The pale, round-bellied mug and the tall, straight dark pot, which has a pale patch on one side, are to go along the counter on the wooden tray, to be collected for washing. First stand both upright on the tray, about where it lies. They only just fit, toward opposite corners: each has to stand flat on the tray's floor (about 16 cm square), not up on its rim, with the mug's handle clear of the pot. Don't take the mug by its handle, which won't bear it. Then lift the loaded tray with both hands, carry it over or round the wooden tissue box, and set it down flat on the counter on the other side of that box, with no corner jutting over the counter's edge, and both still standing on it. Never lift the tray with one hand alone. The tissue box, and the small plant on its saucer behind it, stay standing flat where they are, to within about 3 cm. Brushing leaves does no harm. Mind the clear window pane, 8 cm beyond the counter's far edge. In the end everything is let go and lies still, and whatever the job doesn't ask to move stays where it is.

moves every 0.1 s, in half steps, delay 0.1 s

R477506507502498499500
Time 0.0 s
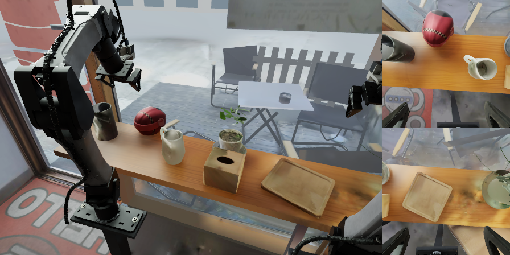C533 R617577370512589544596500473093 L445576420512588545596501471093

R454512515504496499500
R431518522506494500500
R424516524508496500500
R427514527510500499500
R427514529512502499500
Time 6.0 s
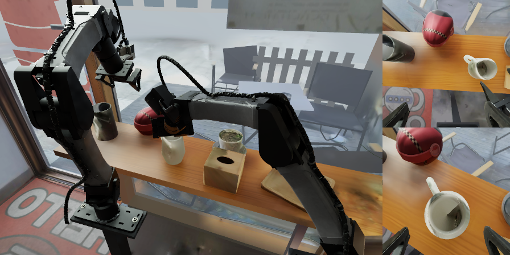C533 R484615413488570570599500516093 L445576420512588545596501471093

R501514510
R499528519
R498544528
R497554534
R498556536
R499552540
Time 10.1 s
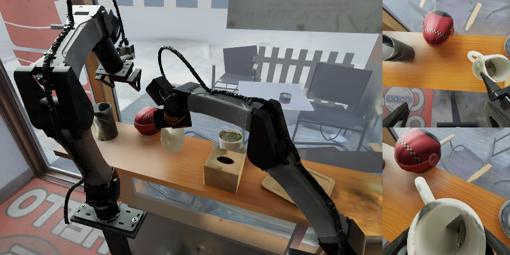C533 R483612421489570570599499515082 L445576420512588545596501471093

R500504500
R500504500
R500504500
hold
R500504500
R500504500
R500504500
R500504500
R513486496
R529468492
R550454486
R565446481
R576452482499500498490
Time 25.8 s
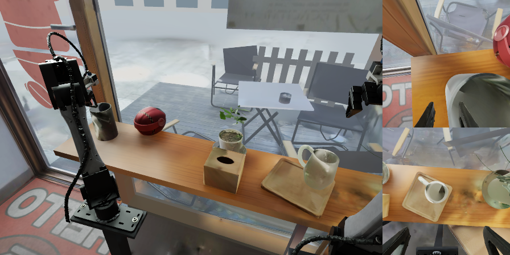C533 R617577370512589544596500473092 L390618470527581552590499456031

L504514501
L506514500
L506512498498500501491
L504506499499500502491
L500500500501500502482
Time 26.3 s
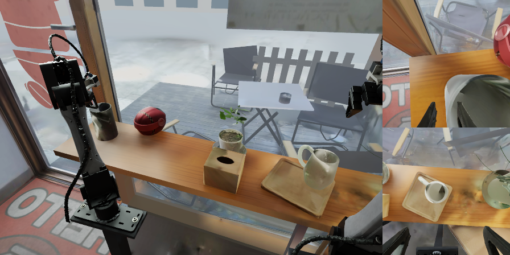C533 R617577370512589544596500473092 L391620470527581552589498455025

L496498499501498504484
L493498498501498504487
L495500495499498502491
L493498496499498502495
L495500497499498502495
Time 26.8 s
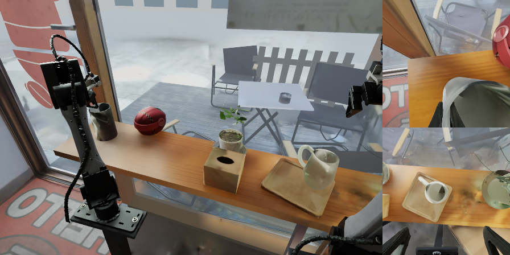C533 R617577370513589544596500473092 L392620471528581552589498455010

L495480497499500502495
L498460499
L498434499
L501412502
L508390506508502498490
L515374508513504494490
L518398505512506492490
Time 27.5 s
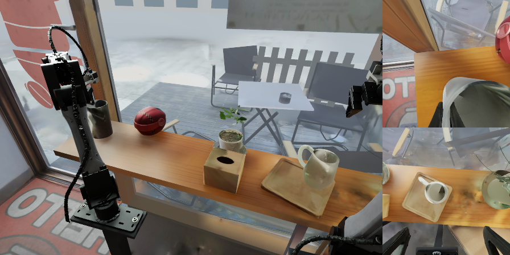C533 R617577370513589544596500473092 L388614470522585547590500457010

L521430502512506490490
L525460499507506488490
L525472499507506488490
L521468507509506489490
L518458512514506492490
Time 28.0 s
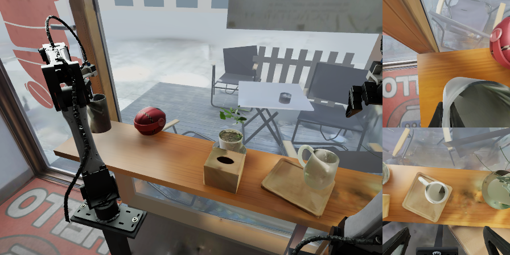C533 R617577370512589544596500473092 L389608469523586546590499457010

L516456514517506493490
L516464512515506494490
L515472510512504492490
L512476507511504495490
L508478506510502497490
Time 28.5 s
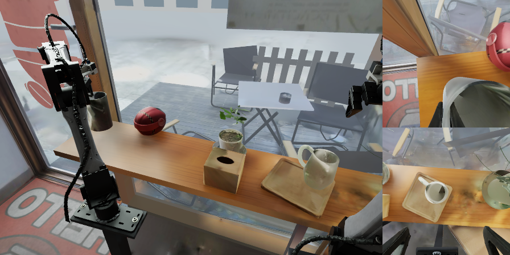C533 R617577370512589544596500473092 L390606470525584548590498456010

L505480503506502500490
L501482502
L502484499
L501486498
L501494496
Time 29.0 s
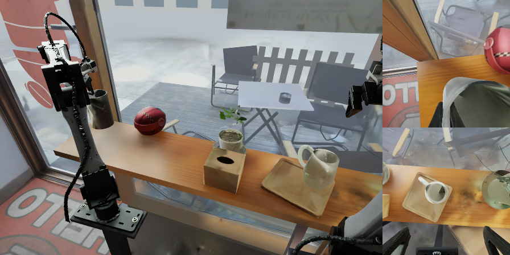C533 R617577370512589544596500473092 L391604471527582551589499455010

L501494496
L501494496
L501496496
hold
hold
hold
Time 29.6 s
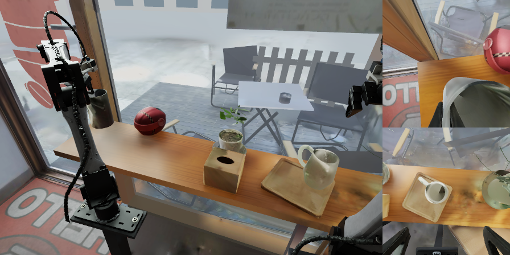C533 R617577370512589544596500473092 L391603471526582551589500455010

L500504500
L500504500
L500504500
L498504501
L498504501
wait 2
L514498484
L530490467500502500490
L550482450500504500490
L557470446502506501490
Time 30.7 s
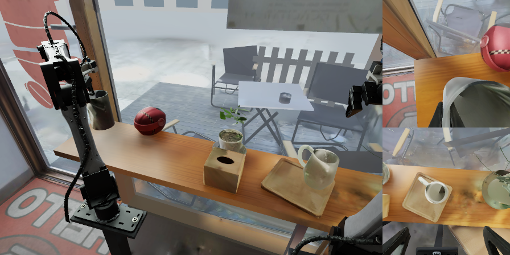C533 R617577370512589544596500473092 L393603467527582549589497455010

L564468455505508503490
L568476460504508501490
L568488462502508499490
L568496462500506500490
L571496463499506498490
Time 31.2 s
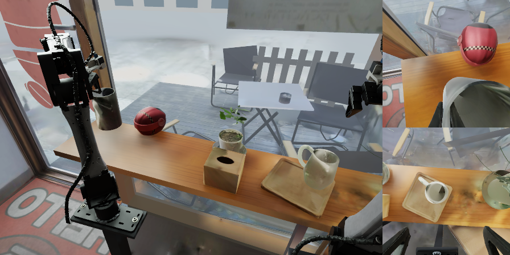C533 R617577370512589544596500473092 L407595455529582550587499450010

L571494465
L570494468500504500490
L570496468
L568500470498502501490
L567502471496500501490
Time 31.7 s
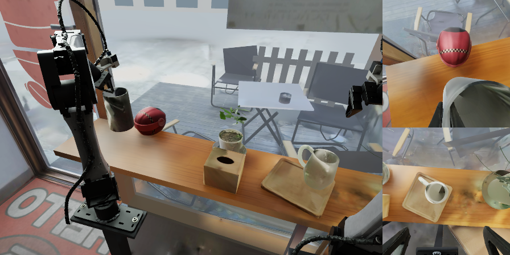C533 R617577370512589544596500473092 L424591446533581549583500444010

L563504474494500502490
L564506476494498502490
L564508476494498502490
L564508476494496502490
L565506479494496502490
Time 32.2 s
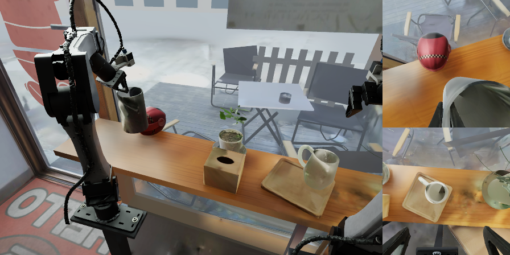C533 R617577370512589544596500473092 L441587438537580547579500438010

L563506482494496502490
L564508484494496502490
L562510484495494504490
L563510486495494504490
L564508490497492503490
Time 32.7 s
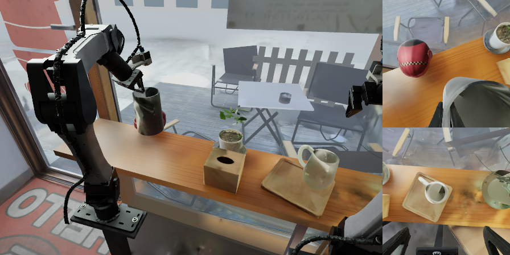C533 R617577370512589544596500473092 L458584430540580544575499433010

L565506494497492505490
L565506496497492505490
L566504500499490504490
L565500502501490504490
L566494504503490503490
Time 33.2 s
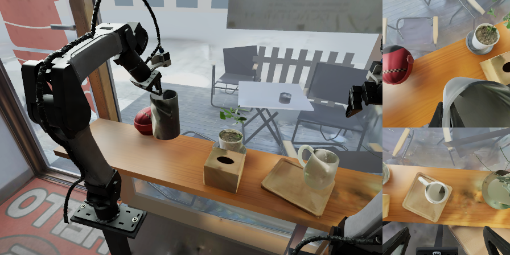C533 R617577370512589544596500473092 L474583422542582538570497429010

L569488507505490503490
L572482513509488502490
L577484515509488502490
L580492519507488504490
L583498522505488505490
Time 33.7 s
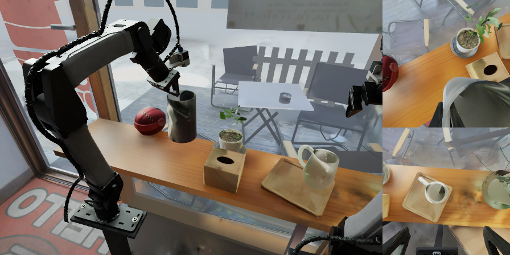C533 R617577370512589544596500473092 L490580415544582536567497426010

L583500522507488504490
L585498521507488502490
L587496519509490502490
L589496520511490501490
L593500519511490501490
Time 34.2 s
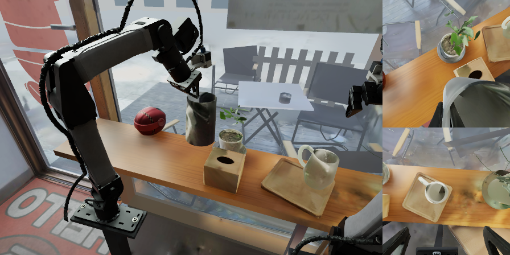C533 R617577370512589544596500473092 L506579409545583533563496423010

L593502519511490501490
L597504518510490499490
L597506518510490499490
L598510516512490499490
L600512515512490499490
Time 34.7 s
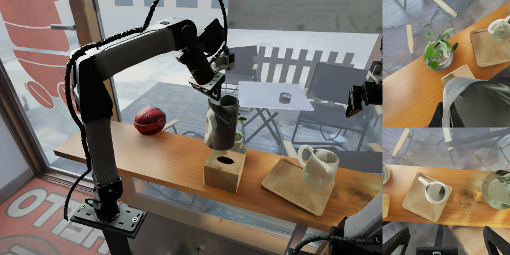C533 R617577370512589544596500473092 L523579404546584530559496420010

L600514515512492499490
L602516517512492499490
L602518517512492497490
L600524515512492497490
L599530513512492499490
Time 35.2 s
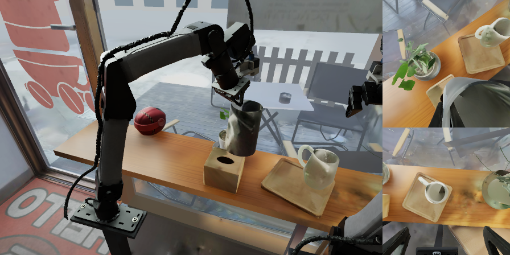C533 R617577370512589544596500473092 L540582399547584527555496417010

L601534513514492498490
L601538513513494496490
L599542511513494496490
L599544513513494494490
L602544515515494494490
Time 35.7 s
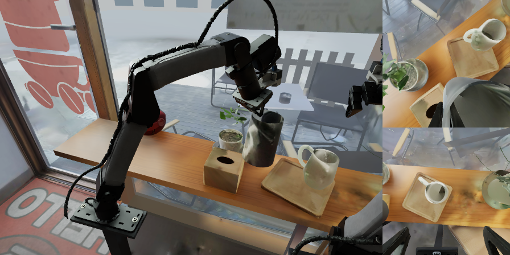C533 R617577370512589544596500473092 L555589394547585524551496414010

L600550515514494492490
L598556516514494492490
L573542523514492492490
L569538524514492492490
L567534524516492489490
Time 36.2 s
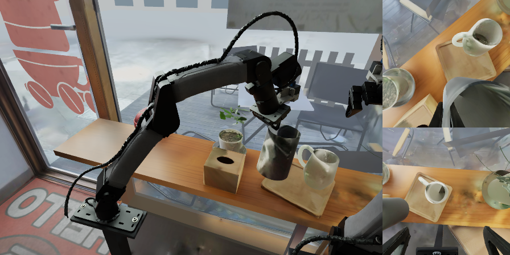C533 R617577370512589544596500473092 L567599391546586521547496412010

L570532526515492487490
L559528525514492490490
L555528524514492490490
L551526525514492490490
L549524526514492490490
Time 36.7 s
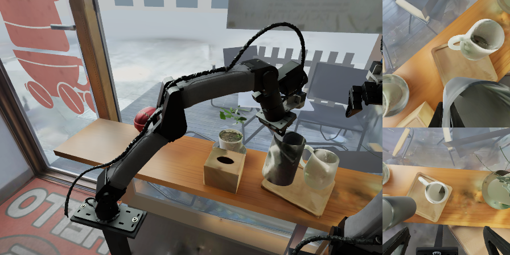C533 R617577370512589544596500473092 L573604390547586521546497411010

L549528526514492492490
L548532524514492492490
L546530524514492492490
L544524525514492490490
L544526525514492490490
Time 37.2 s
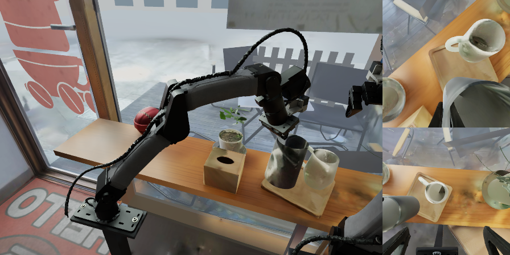C533 R617577370512589544596500473092 L575606390547586521546497411010

L541526526514492492490
L536528525513492494490
L534530526513492496490
L532528524513492496490
L530522525513492494490
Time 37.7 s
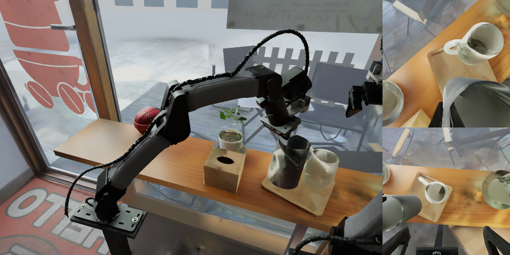C533 R617577370512589544596500473092 L577607390549585521545496411010

L530514525515492494490
L527510523512492492490
L523508523510492493490
L514498519507494494490
L508492512505496495490
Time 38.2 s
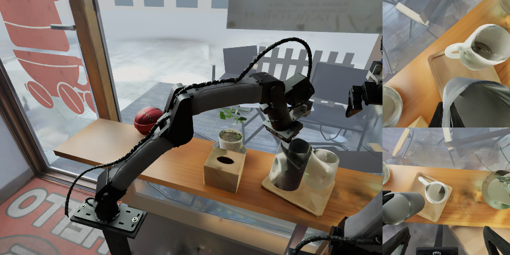C533 R617577370512589544596500473092 L580611391549584525546499411010

L502490506
L501494502
L498496501
L496498499
L496498499
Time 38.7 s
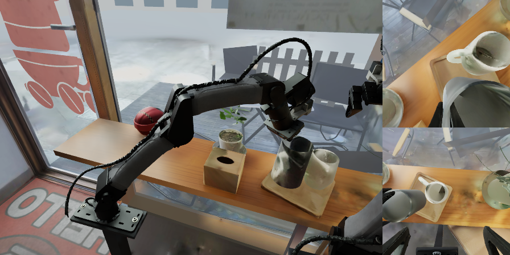C533 R617577370512589544596500473092 L581610393551582527548500412010

L496498499
L496498499
L496498499
L497498497
L497498497
L498496499
L498496499
L503508497
L509518495499500498490
L513526496
L517522495
L518502497500500492490
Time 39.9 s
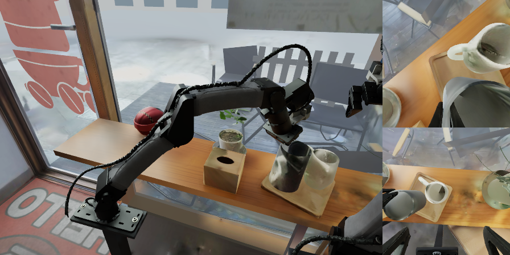C533 R617577370512589544596500473092 L581615393548584527548500412010

L522494498501500489490
L520496496502500491490
L515494496500500494490
L511496495
L511496495
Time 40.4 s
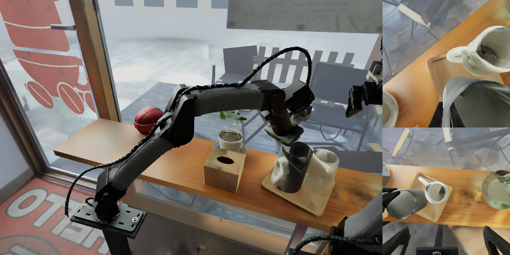C533 R617577370512589544596500473092 L582615393550582527549499413010

L509496495
L509496495
L509496495
L510504497
L506510500
L504518501
L501524502
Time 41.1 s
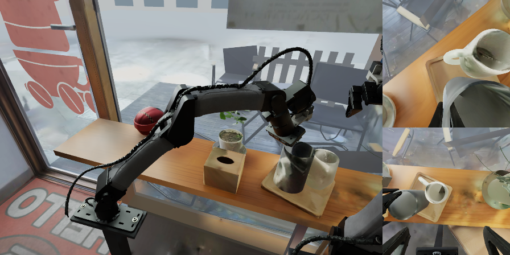C533 R617577370512589544596500473092 L584616392552581527548499413010

L498514501
L496506501
L496506501
L496506501
L496508501
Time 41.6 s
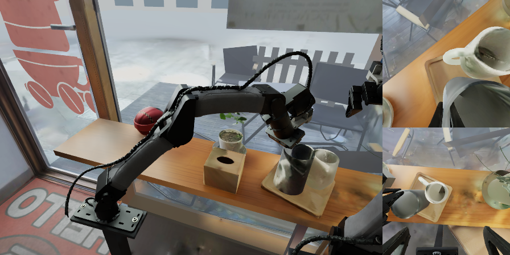C533 R617577370512589544596500473092 L584617392552581527548499413010

L496508501
L496506501
L496506501
L496506501
L496506501
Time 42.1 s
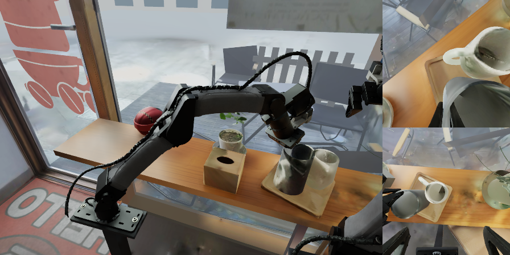C533 R617577370512589544596500473092 L584617392552581527548498413010

L496506501
L496506501
L498506501
L498506501
L498506501501500502521
L498506501501500502521
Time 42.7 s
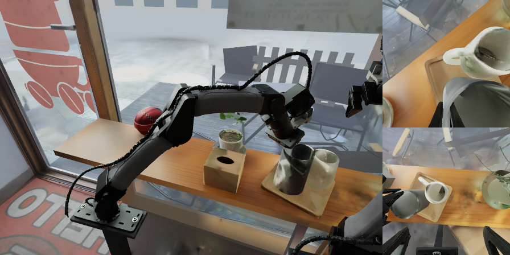C533 R617577370512589544596500473092 L584617392552581527548498413011

L496508501501500504517
L485518498499502511500
L480522497499502513500
L482522497499502513500
L482498495499502511500
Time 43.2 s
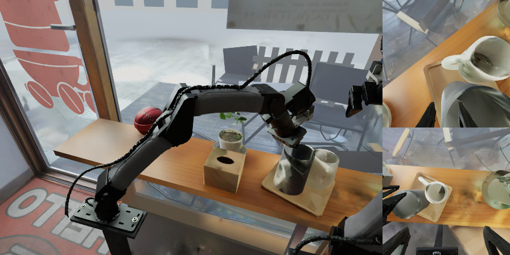C533 R617577370512589544596500473092 L585616392555579528549497413030

L482472497498502509500
R496524495500504506495 L478448496
R493546490499508511495 L476440494499500502500
R489570484501512516490 L454484492490498507500
R488576487504514520493 L438502493483498507500
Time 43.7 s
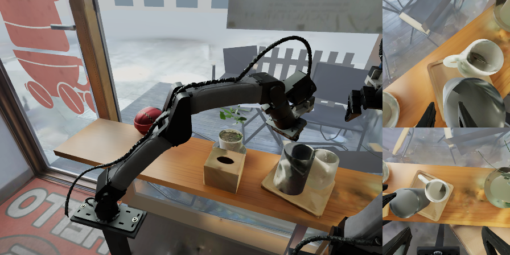C533 R616581369510590542596502472087 L582608392554580528549497413030

R489576491506516521489 L425512492478496502500
R490574494509516523493 L429510499477494494500
R489576497509516523489 L441520511474490489500
R489576497509516523493 L452532516470490488500
R487574498508516521489 L483548528466490489500
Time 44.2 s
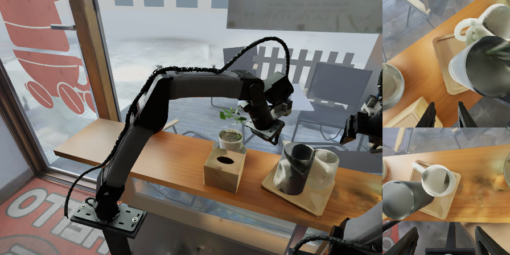C533 R614599364501591540592515463070 L565611390548586518552489415030

R489574497510518520493 L503558539464490490500
R489574497510518520489 L527564544464490490500
R490576494509518523493 L540582545465492493500
R491576496509516523489 L551598540465494500500
R488576495509516523493 L558590537466496499500
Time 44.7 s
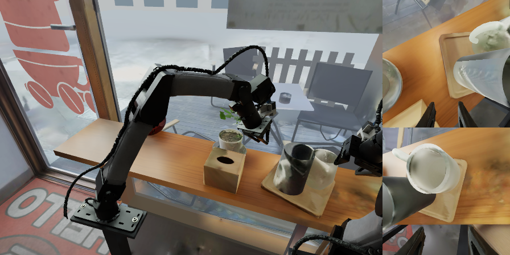C533 R611613361494591542585526455055 L563618398552585508558472423030

R487576499509516523489 L561580531468496497500
R490576501510516522493 L555578524466494497500
R494550508508510514500 L534566509473496501500
R498546513508510514492 L528570496472496504500
R499544519508510514492 L525568487472496504500
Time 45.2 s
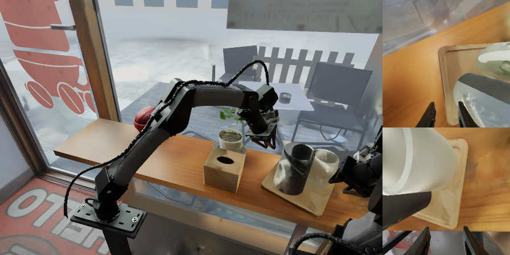C533 R609630359486589544576538447041 L574631406555584496560458432030

R496552514505510517500 L532566487471496502500
R496540507502508514500 L520562488476496505500
R497530511503508512493 L513560482479498506500
R499526513505506509493 L510554478483498505500
R496530509503506510500 L514548477484498502500
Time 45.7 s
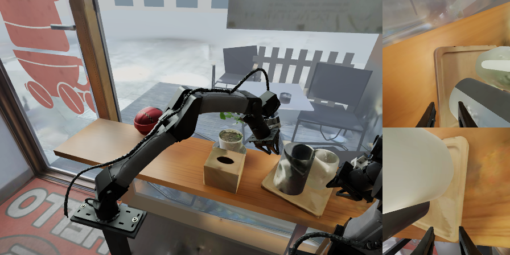C533 R609636361483587546571544445032 L578636405555583489561451438030

R495530505501506510500 L515550481485498504500
R495526504501506510500 L515552481487498504500
R495524504501506510500 L515556479487500504500
R493524504501506510500 L512554476487500504500
R492524502501504510500 L514552477487500504500
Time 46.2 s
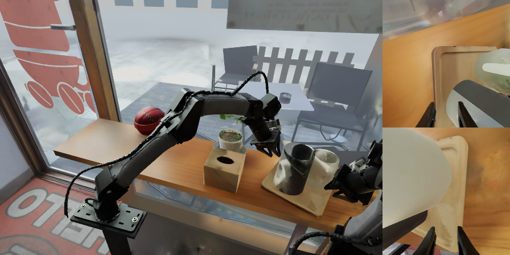C533 R610641363481586548568547443029 L580638403556582486563448442030

R492520500500504508500 L512552482488500503500
R491514498500502506500 L508550485491502505500
R493510496500502506500 L507542488492502502500
R490510494498502507500 L507538488492502502500
R490510493498502507500 L507538488494502502500
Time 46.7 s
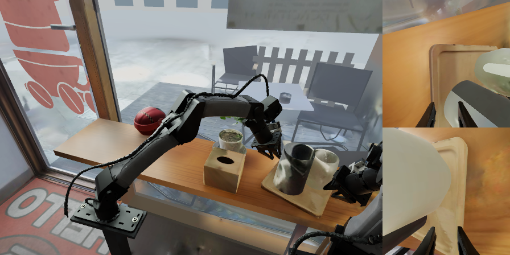C533 R610642364481585549566548443029 L581640402556581485563446444030

R490510493498502507500 L505540488495502504500
R491510492 L503538489495502504500
R495506495 L500532492495502505500
R498502499 L499516496
hold
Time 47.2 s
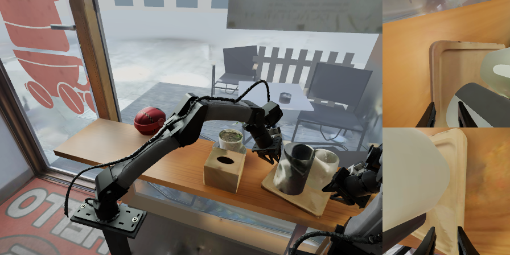C533 R609643364479585549565549442029 L582645401554582482564446445030

L501486502
L501484502
L499490502
L498494501
L499492502
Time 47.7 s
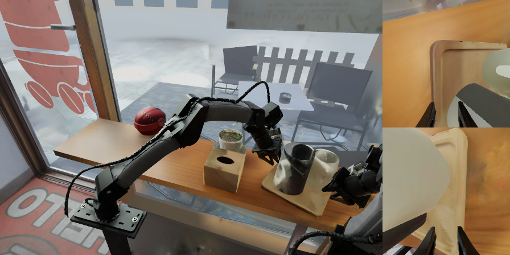C533 R609643364479585549564550442029 L582645401554582482564446445030

L499492502
L499496502
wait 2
R500512500 L503508497499502498500
R499524502 L507518494
R499532502 L507526494
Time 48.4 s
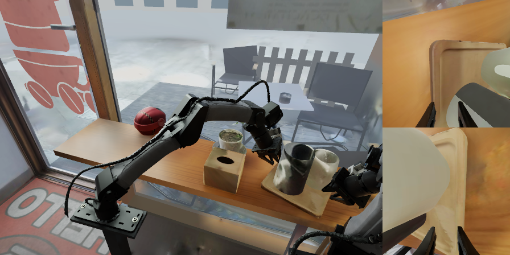C533 R609643364479585549564550442029 L582645401554582482564446445030

R501530504 L505536495
R506524507 L502544493
R509520508 L502544493
R506516507 L503540495500502500496
R506514507 L503538495
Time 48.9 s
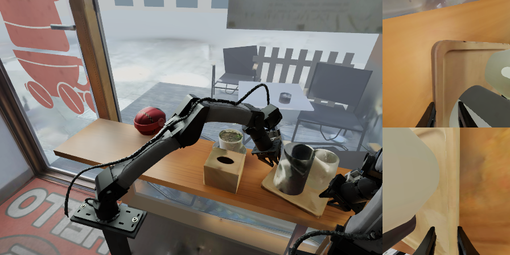C533 R608650363478585548563550441029 L582648401555581482563445445029

R504512505 L502540493
R504512505 L502540493
R502512501499498498495 L500540494
R501514498498498499495 L498540492
R498514494496500499494 L498542492497502503494
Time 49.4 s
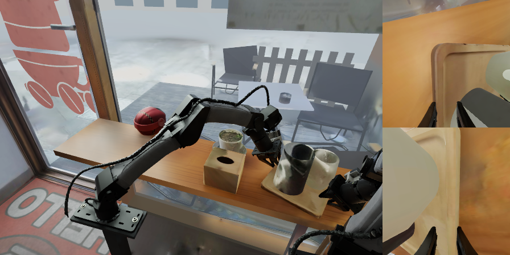C533 R609651365478584550564551442025 L583648401556581482562445445027

R498514492 L495542491497502503494
R498514492 L498540492499502502494
R496512493 L496538493
R498514492496498499495 L498532494
R496514493496498499495 L498530494
